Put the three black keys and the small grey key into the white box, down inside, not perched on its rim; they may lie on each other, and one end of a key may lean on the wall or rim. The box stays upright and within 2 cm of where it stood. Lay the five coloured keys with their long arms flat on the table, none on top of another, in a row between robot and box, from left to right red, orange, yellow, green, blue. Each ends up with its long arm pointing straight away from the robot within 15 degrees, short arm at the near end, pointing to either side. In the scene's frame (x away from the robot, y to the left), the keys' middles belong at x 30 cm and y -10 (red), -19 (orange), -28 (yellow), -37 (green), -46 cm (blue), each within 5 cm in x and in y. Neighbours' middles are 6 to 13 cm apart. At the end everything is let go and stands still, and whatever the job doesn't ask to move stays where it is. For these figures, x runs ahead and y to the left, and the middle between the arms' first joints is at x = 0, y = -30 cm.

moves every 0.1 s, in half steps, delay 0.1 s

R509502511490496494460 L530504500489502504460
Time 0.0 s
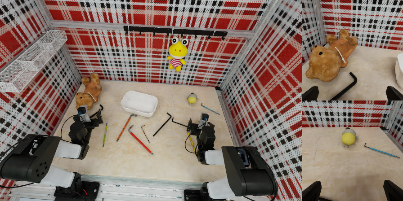C551 R577675357515529595599496485093 L418664364490511599599497510094

R518502524481492490460 L560506497480504509460
R524498535476488486460 L579504497475506512460
R525492541475484484479 L580504499471504514478
R520498537470480483488 L570518498464500518487
R517508531465478483500 L568528494460500518500
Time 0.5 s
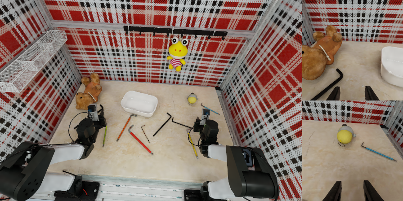C551 R582675362514538591599488489034 L432664364497520598600502503034

R517510530465476483500 L566528491460500518500
R517514530463476484500 L568526490460500518500
R517522527464476485500 L567522488461502517500
R516526525463474486500 L567524488463502516500
R518526524463472486500 L567532488461504517500
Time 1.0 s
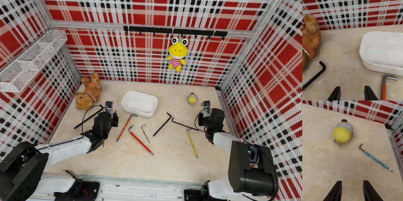C551 R588674370509552585597477503033 L450665364501540592599512494033

R516520525464472488500 L567536485461506517500
R516516525466472489500 L570530486461508517500
R515518524465470490500 L572524485463508516500
R516520521466470492500 L572522485465508515500
R518520520466470492500 L571524484465510515500
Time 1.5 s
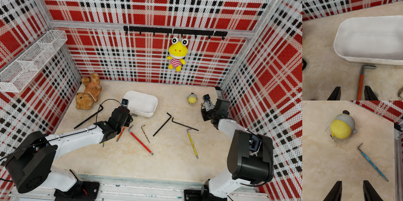C551 R593675377503566575593472522033 L468668363504558581597517483033

R517520518464468493500 L572526481464514513500
R514520517465468494500 L573524480464516513500
R513520516466466496500 L578524480463518511500
R513522511467466498500 L581522478463518511500
R514522508465466499500 L579524477463518511500
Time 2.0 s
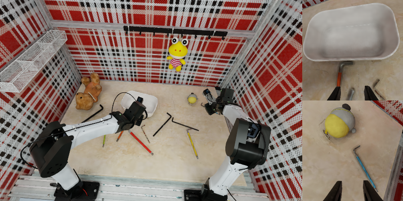C551 R599675386497578563586471541033 L485670363508572569593519470033

R514522508466466501500 L579526474462520510500
R512520509466464501500 L578526472462520510500
R509520504467464502500 L577526473464522509500
R508522502465464503500 L578524471464522509500
R508522498464464506500 L575524470464524509500
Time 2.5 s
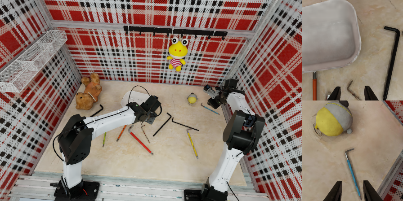C551 R605676394490586550575474560033 L503672362514584553588514455033

R506524494465466508500 L570524470465524508500
R496526477469474510500 L545524470471520509500
R485526460472482511500 L534524470474518510500
R478524453475490512500 L530520472477516508500
R481516465483494510500 L533516477481514506500
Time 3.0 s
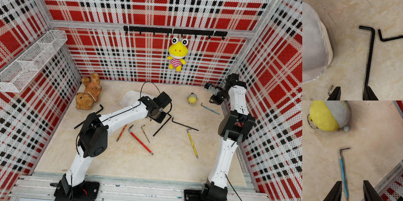C551 R609677398485591538565480573033 L516674361519590538582507444033

R485512476489496509500 L528518476481514506500
R489512483491496509500 L521518477483512507500
R489510488493498508500 L517518477486512508500
R494508494496498505500 L513516479486510508500
R498504497 L513516479488510507500
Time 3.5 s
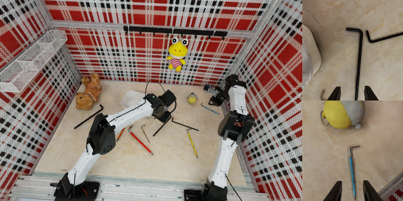C551 R607678395481593533564487576033 L522674360521593531579503439033

L514516481488510507500
L512516480488508507500
R504498503 L506516483490506506500
L499516482490506508500
L495516482492504507500
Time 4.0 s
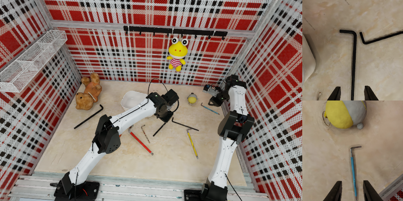C551 R607678395480593532564488576033 L526675360522594528577501436033

L497514486494504506500
L498514488494504506500
L498514488494504506500
L499512489496504505500
L501508493
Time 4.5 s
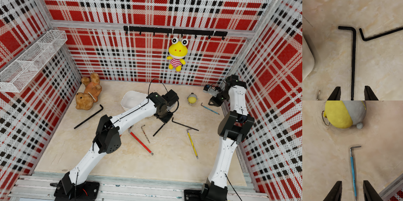C551 R607678395480593532564488576033 L525676359520595525576501435033

L500502496
hold
hold
hold
R497526506498500501500 L504530507
R495552512497500502500 L508560510
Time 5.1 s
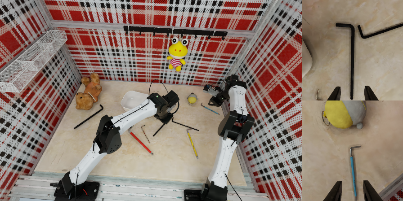C551 R607679395480593532564488576033 L525676358520595524576501435033

R493576516494500501500 L510588513
R492566514 L507572512
R491568512494500501500 L512570518
R488566516 L514570522505500493500
R487550514 L511554519505500493500
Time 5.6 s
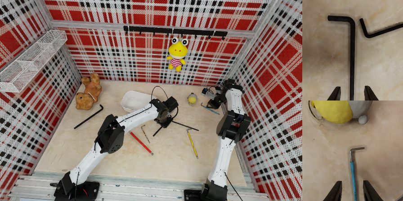C551 R608690396479593529564491576033 L526690358518596523575501434033

R486546512 L508548514
R487540510 L510538515
R490536508 L508530514
R491536505 L503530510
R492532502 L497528506
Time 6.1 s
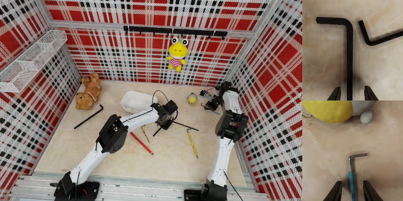C551 R607696398479593529564490577033 L528697360521595524575501434033

R491528500 L496524505
R491524500 L496518505
R490524499 L494520501
R491524496493502499494 L491520500498500501495
R490526494493502499494 L491520500497500502495
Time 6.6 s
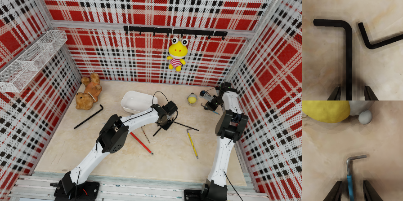C551 R607697399479593530564490576032 L529698360522594525575501434032

R491524496493502499494 L490520499497500502494
R491524496493502499500 L489520497
R493524495495500498495 L489520497495498503495
R494524494 L488522495496498505500
R494524494496500500487 L488522495496498505488
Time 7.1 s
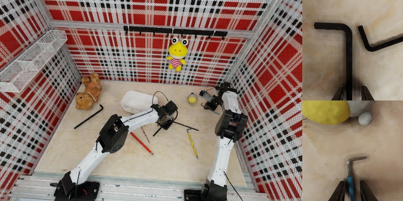C551 R607697399479593530565490576023 L529698361523594526575501433024

R494524494496500500488 L489522492496498505489
R497524495495500498489 L489522492493500504488
R499522494495500498495 L488520491493500504493
R501520493495500498493 L490518490493500504490
R501518493495500498494 L491516489493500504492
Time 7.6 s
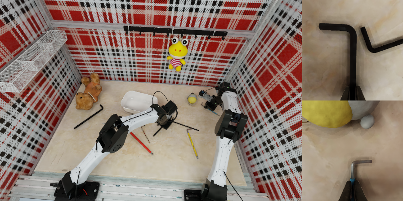C551 R606698399478593530565490576006 L529698362523594527575501434008

R501494493496500497495 L491496489493500504492
R501472493499500498495 L491474489493500504492
R501432493503500496495 L491436489495500503492
R502392495507500496495 L493400492
R502394495507500496495 L500392500
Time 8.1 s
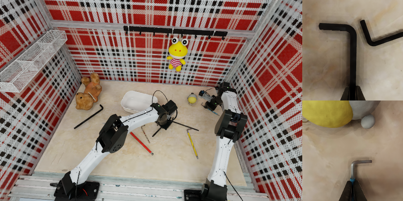C551 R606697399479593529564491576005 L527696360520595523575501433008

R503402501510500497496 L503400505506498494492
R502426499509500500496 L499426503504498495492
R501434497509500500495 L493446499
R502434503511500499496 L499438503504498495492
R503434505511500499496 L506434510508498493492
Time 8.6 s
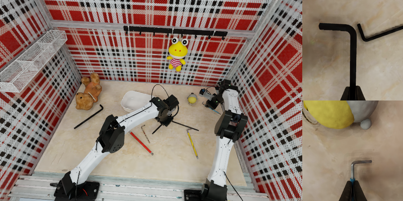C551 R606693398480594528564491576005 L527686359519596522574500433008

R503434505511500499495 L506438510510498492492
R502438508512500498495 L506444510508498493492
R501454506511500499496 L504450507506498494492
R502476503 L505448509508498493492
R499506498 L506456510508498493492
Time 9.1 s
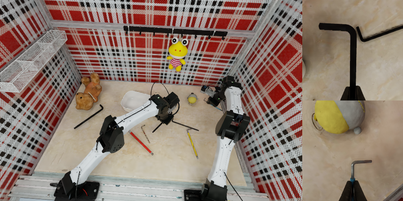C551 R606682399482592534564485575005 L527681359520595522574500433008

R496526497496500505496 L505462509508498493492
R496528497495500503496 L506462510508498493492
R498522501 L507462512508498493492
R501520502 L508462510508498493492
R501520502 L508466510508498493492
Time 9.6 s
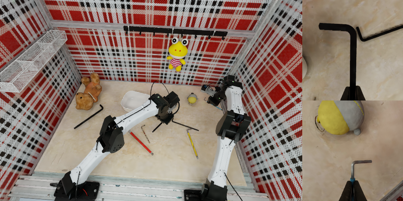C551 R605682398481592534564486575005 L527679359520595523574500433008

R501518502 L504480507504500495492
R501516502 L501484506
R501506502 L502484503
R502496503 L502486503
R502492503 L502486503
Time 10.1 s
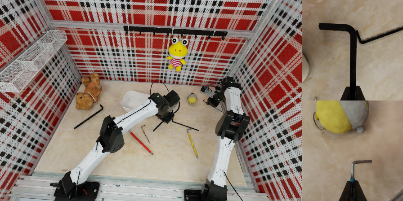C551 R605685398480593531564488576005 L528678359522595524574500433008

R502492503 L502486503
R501496502 L500486504
L499486503
L499488503
L499488503
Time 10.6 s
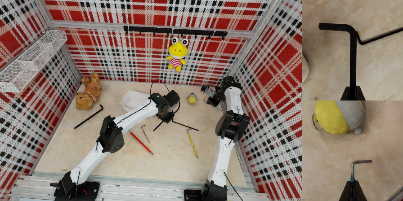C551 R605684399481593533564487575005 L528678360522595524574500433008

L498488501
L498492501
hold
L497504499
L497510499
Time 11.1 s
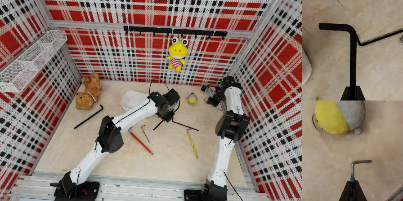C551 R605684399481593533564487575005 L528675360524594525574499433008

L499510498
L499510498
L499510498
L499510498
L499510498
R481482483497488499496 L481508511501512506492
R464462468496476497496 L463504525505522509492
R457450460495468496496 L453502531505528509492
R440440449494458497496 L445484542510538506492
R428424444495452498496 L447466548514546504492
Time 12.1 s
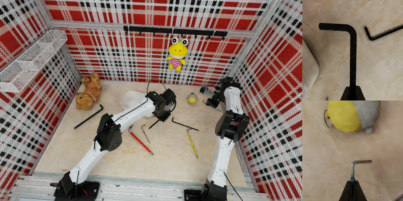C551 R603685395478594527558490581005 L521680363519595523569503428008

R443426454497460499496 L468460534513542499492
R440448449497458499496 L468464534514544501492
R439474444496456500496 L463474532512550505492
R450482450497464502496 L471480523509542504492
R448494460501462502496 L466480526509542504492
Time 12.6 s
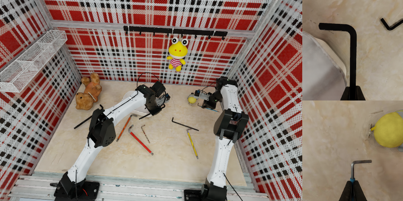C551 R592682386473595513537498593005 L511676372521595524551510414008

R446506461504460503496 L460478527509544504492
R451506461504462503496 L464478522508542502492
R451514470507462505496 L459476525509544504492
R456522479510464506496 L456476527509548504492
R464518481509470504496 L466476521506544503492
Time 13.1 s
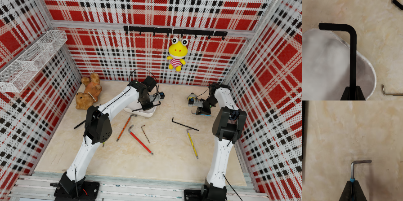C551 R583691378468595501517505598005 L501676380522595524531516406008

R476518490511478503496 L462474526509546504492
R485516502514486501496 L458472532509550504492
R490508503513490502496 L456496531506552506492
R494508501509492500495 L455520530502550508492
R496508497505494497496 L471566514492540511492
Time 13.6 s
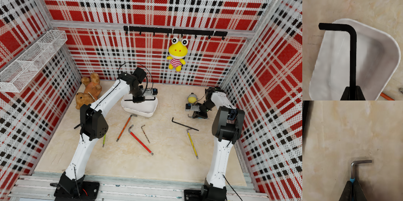C551 R579697376465594501508502600005 L490668389525593527507526404008

R498508492503496496496 L489598497483530511492
R500508491 L508608489480522509492
R499508489 L515604485480516504492
R499508489 L516594487483510503492
R499508489 L516586487485508502492
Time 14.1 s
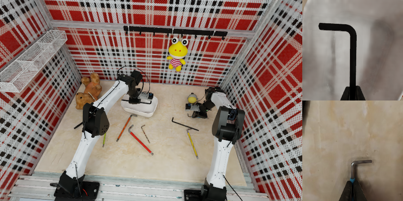C551 R579697377465594503508500600005 L485680391521596519493521403008

R499508489 L517574489485506502492
R499508489 L515568490483506503492
R499508489496496497508 L515556490485504502492
R499508489496496497500 L512540484487504501492
R499506489495498498514 L511528478488504500492
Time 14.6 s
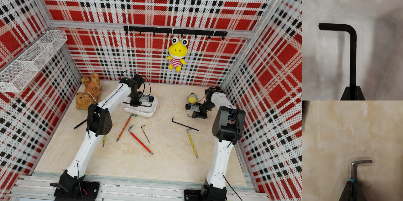C551 R579697377465594504507498600006 L485689392520597515491517402008

R499506489495498498508 L513524482490504499492
R500502491495500498519 L513524482490504499507
R500500488494500501513 L512524484490504499500
R505472488494500501508 L513524482490504499514
R510446485494502501500 L512524484492504498508
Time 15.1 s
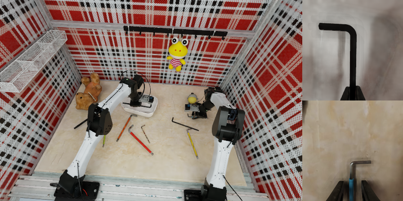C551 R579698377467594504505498600028 L485689391519597514491516402010

R498422476495508498500 L511518487492504498514
R486402478498516497500 L506516490493502499508
R478394478502520495500 L501512493496502500506
R460396469504528491500 L496486493500500500500
R448410460503534489500 L494464494503500498500
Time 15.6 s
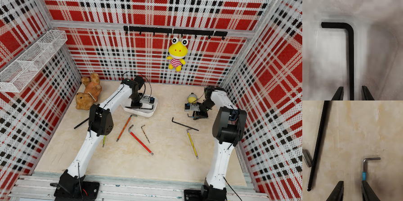C551 R577690372472596499509504600028 L487691390521597511490514401025

R449430462503536489500 L493450495507500496500
R451436474508538489500 L493412492513502495500
R455438481510540490500 L494380490518504492500
R457436480512542489500 L494362490523506492500
R470444496512534493500 L496388463520514498511
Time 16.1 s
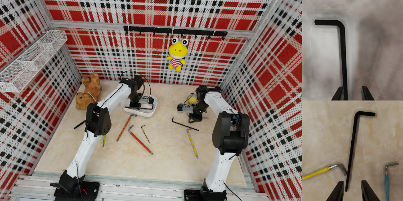C551 R565682360482598498524506597028 L486686387521597511489513402025

R488452511515526498500 L499424436513522507511
R503464521513518502500 L499456420507528512506
R506470519512514505500 L499472420507530517500
R503468519512510505500 L494476423507530517500
R503468519512508505500 L489476431509528516500
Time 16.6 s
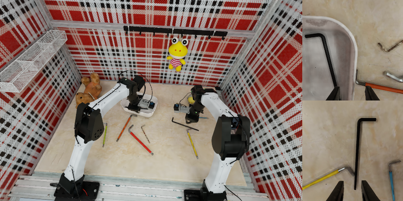C551 R562679358486599500533504594028 L487677372519598508473513405036

R503468517512506505500 L489472431509528516500
R500472516510504506500 L490474428509530516500
R496478514509502504500 L490476428507530517500
R494488510505500504500 L488480424504530516500
R496496505 L485482424504530516500
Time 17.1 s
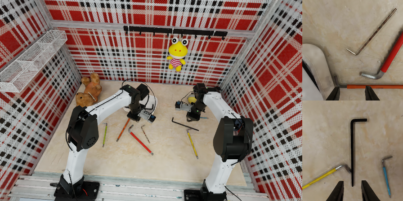C551 R563676360485599506536500593028 L488677356511599504453509412036

R497500502 L482484426502528515500
L483480448504520511500
L484480459503516510500
L480482463503514510500
L479484462501512511500
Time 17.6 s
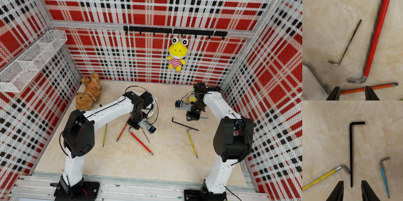C551 R562675360484598507536500593028 L488678343506600501440504420036

R502504499 L481482462503512510500
L481480469502510508500
L480480472502508508500
L478480478504508507500
R501504497 L479482475502506508500
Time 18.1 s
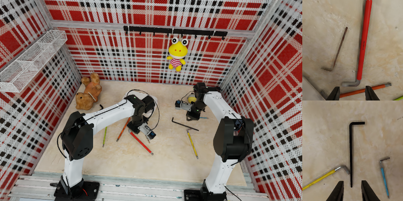C551 R562675360484598507536500593028 L488678338503600499434501425036

R501504497 L479482475502506508500
R501504497 L481482478504506507500
R499504498 L478482485503504505500
L479480491505502504500
R501504497 L479480496505502504500
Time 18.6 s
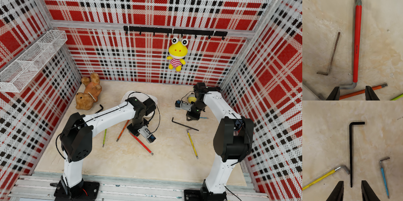C551 R562675360484598507536500593028 L488678334501600498431499428036

L479480496505500504500
L480480497505500504500
L479482496505500504500
L482484496
L487490498
L493498499
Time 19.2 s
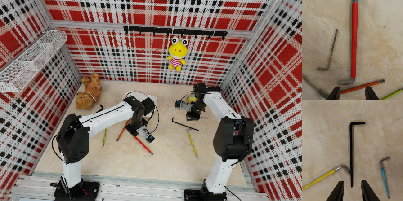C551 R562675360484598507536500593028 L486676334500600500431500428036

hold
hold
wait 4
L501532502
L501562502
L505586504
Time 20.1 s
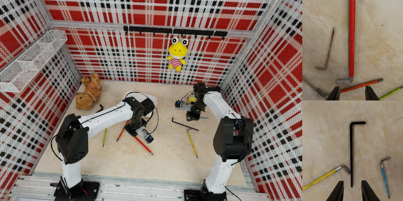C551 R562675360484598506536500593028 L484679332498600499431498428036

L511564512
L519568517506500494500
L517578518506502494500
L514580513
L512572514
